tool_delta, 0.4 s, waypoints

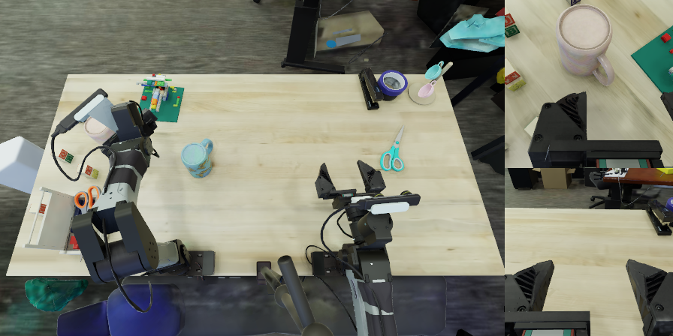R 263 708 280, -10 11 99, 99 1 10, 93. L -392 724 403, -54 64 54, 66 -7 74, 93. Camera 863, 0 93 36, 100 0 0

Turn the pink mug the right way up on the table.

R500500500 L531477550528489485500
